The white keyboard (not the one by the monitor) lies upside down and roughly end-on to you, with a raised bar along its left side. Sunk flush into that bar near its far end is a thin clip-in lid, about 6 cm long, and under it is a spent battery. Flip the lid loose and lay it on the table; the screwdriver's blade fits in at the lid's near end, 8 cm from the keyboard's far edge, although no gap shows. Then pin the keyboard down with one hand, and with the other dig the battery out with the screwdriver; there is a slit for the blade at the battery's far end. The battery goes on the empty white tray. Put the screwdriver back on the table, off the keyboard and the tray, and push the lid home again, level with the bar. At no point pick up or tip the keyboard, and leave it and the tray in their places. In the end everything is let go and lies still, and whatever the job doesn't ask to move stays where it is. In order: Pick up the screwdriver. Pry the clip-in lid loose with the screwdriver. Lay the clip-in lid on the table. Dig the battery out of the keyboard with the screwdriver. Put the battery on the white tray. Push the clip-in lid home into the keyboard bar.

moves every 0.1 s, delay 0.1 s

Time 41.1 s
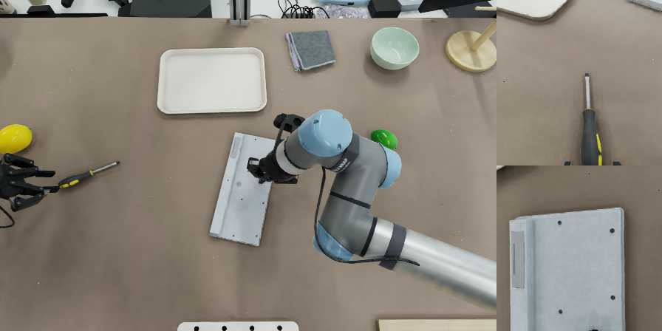C570 R514696314471596506594529481000 L387692310554580527544500410042

L510507504
L508506504500499499500
L507507504
L506507503
L506507503
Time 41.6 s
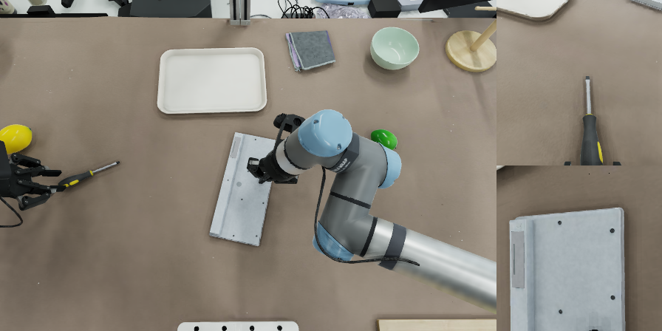C570 R514696314471596506594529481000 L390694312555579527545500410042

L506506502
L505506502
L505505502
L504505502
L503504501
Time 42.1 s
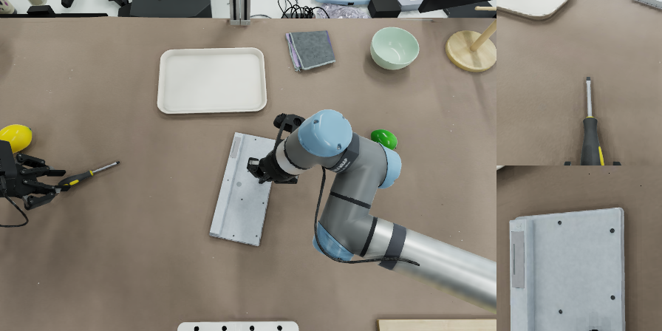C570 R514696314471596506594529481000 L391696312555579527545500411042

L503504501
L503504501
L503504501
L503504501
L502504501
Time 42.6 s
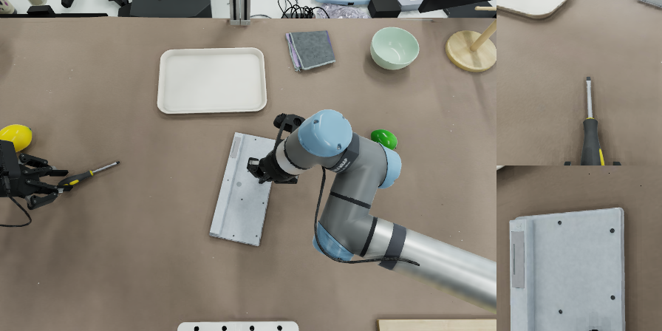C570 R514696314471596506594529481000 L392697313555579527545500411042

L502504501
L502504501
L503504501
L503504501
L503504501
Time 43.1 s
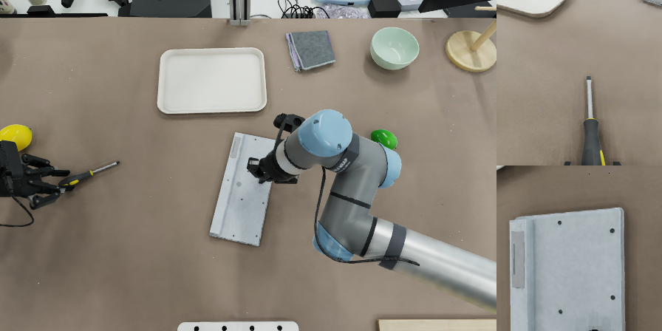C570 R514696314471596506594529481000 L393698313555579527545500411042

L502503501
L502503501
L501502501
hold
hold
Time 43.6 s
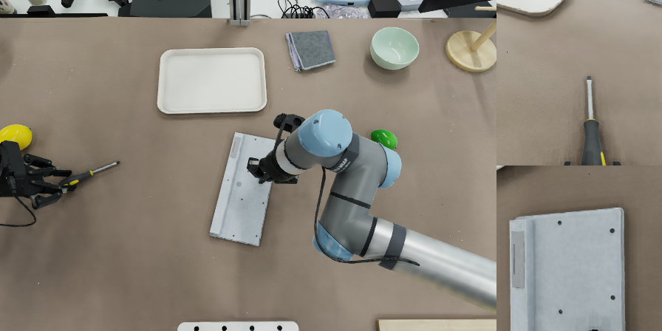C570 R514696314471596506594529481000 L393699313555579527545500411042

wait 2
L501500499
L501500498
L501500498
hold
L500499499500500500460
L500499499500500500460
L500499500500500500460
hold
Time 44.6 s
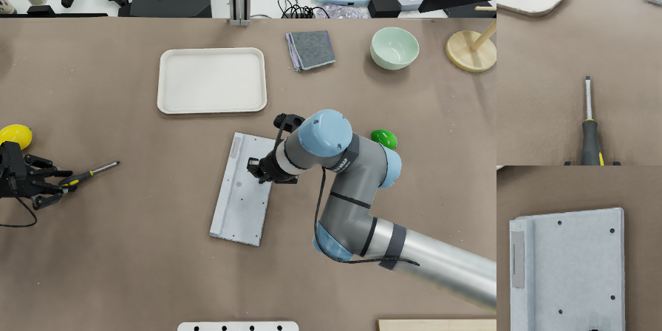C570 R514696314471596506594529481000 L394699313555579527545500411035

L500500500500500500471
L500500500500500500476
L500500500500500500476
L500500500500500500476
L504487500
L508474500
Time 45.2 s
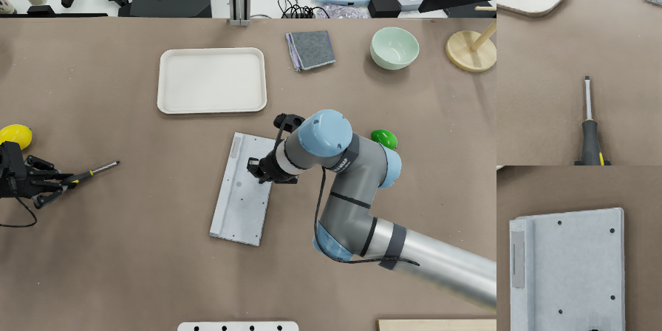C570 R514696314471596506594529481000 L394699313555579527545500411024

L520465499
L530460498
L543457495
L553455493
L560453492
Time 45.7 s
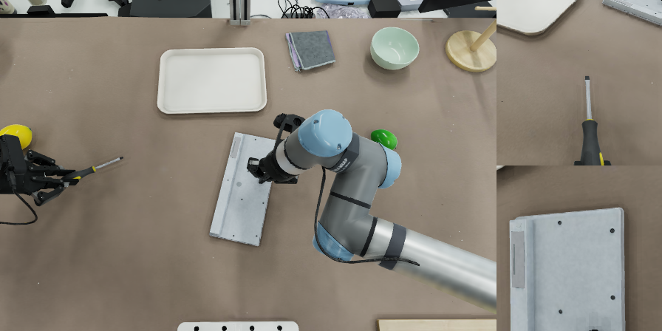C570 R514696314471596506594529481000 L401689312555579527545500411024

L564453491
L566452491
L566452490
L568451490
L568451490
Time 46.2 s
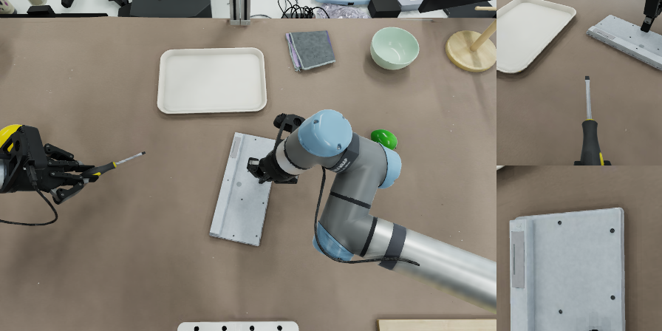C570 R514696314471596506594529481000 L419675310555579527545500411024

L552463493
L535474495
L520485497
L510493499
L506496499
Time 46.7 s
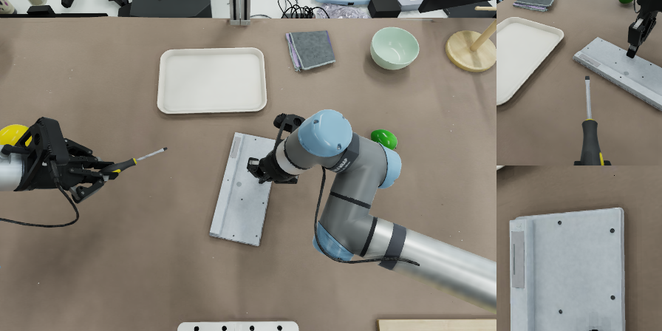C570 R514696314471596506594529481000 L433665308555579527545500411024

L503498500
L502499500
hold
hold
hold
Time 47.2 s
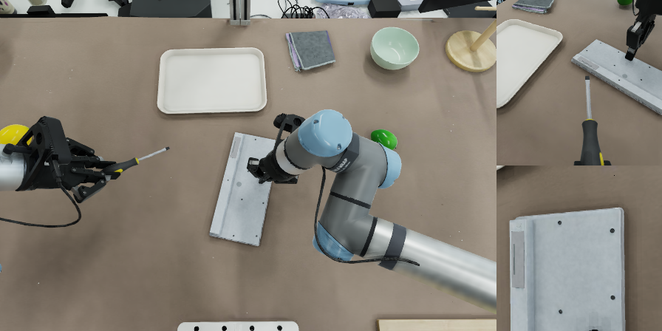C570 R514696314471596506594529481000 L434664308555579527545500411024

hold
L501502501
L508506503498497501490
L518512506495492502490
L530520508491487504490
L543526510488482505490
L554530510485478507490
L564533508484474508490
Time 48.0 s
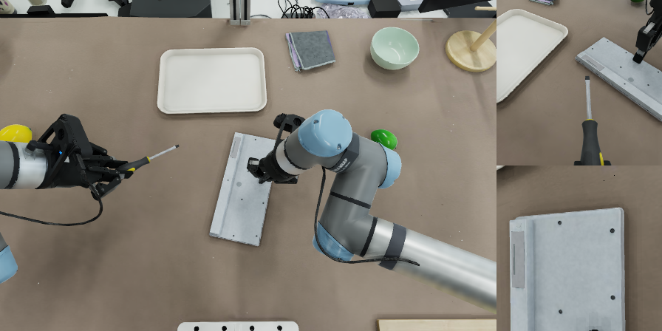C570 R514696314471596506594529481000 L441668310551582527553495415024

L571533504483470509490
L575531499483468511490
L578527493484466512490
L577521488485466513490
L575514482487467513490
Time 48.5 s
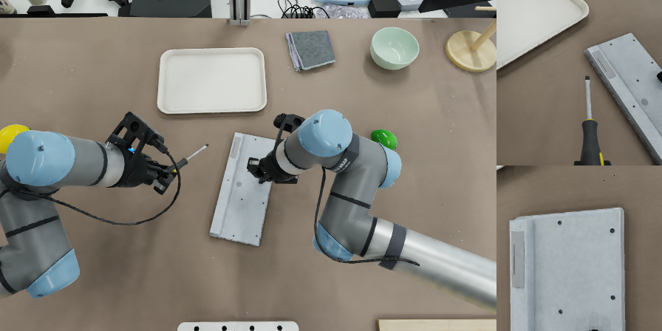C570 R514696314471596506594529481000 L463677311534591525577488437024

L570508478489468513490
L563502475491470513490
L555497474493473512490
L546494476495477511490
L537492479497481509490
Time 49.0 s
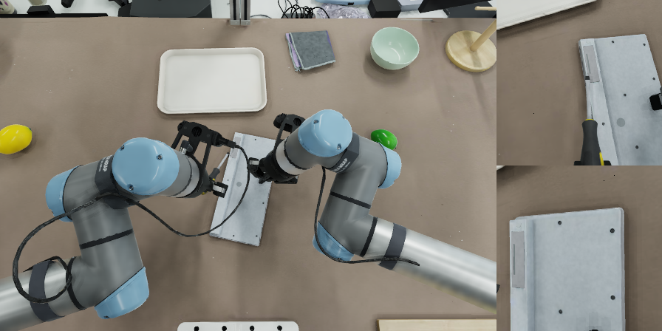C570 R514696314471596506594529481000 L482680306516596522593493464024

L526493484498487507490
L516495489499491504490
L509497494499495503490
L504499497
L502500498
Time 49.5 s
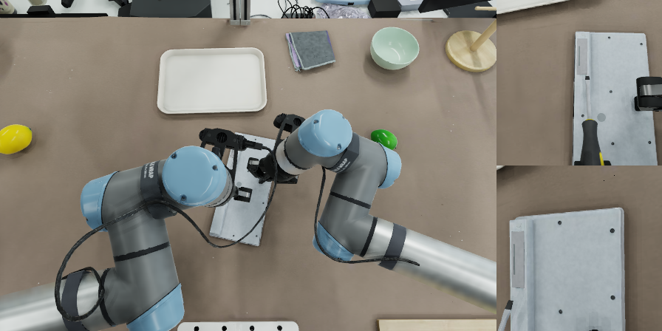C570 R514696314471596506594529481000 L491678300505598521598499479024

hold
hold
hold
hold
hold
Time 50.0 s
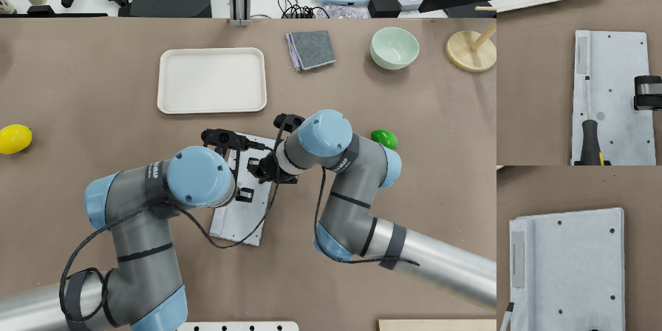C570 R514696314471596506594529481000 L492678300504598521598500480024

hold
R500501500 L499502501
L499503501
L498504502
L498504502
L497505502
L497504502
R500501500 L497504502
L497504502
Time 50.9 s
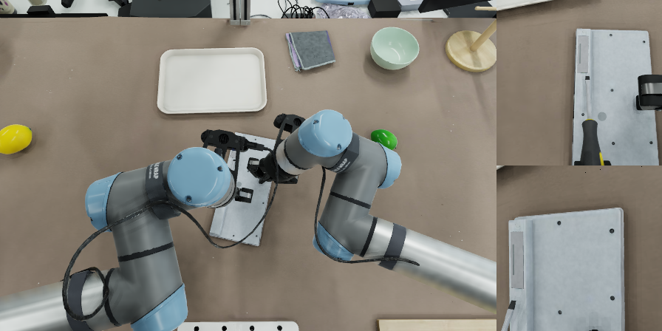C570 R514696315471596506594529481000 L491679300504598521598500480024

L497504502
L498503502
L498503503
L498503503
R500500500 L497503503
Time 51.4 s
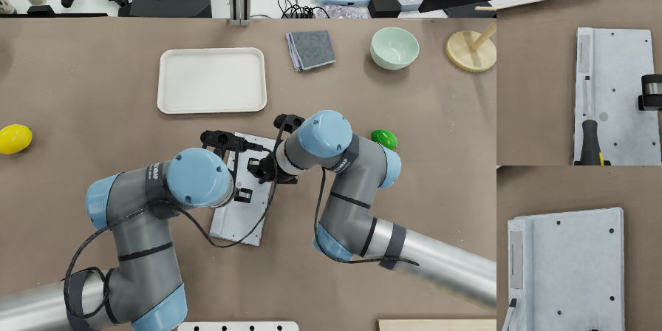C570 R514697314471596506594529481000 L491680300504598521598500480024

R500500500 L497503502
R500501500 L497504502
L498503502
L498502502
L498501502
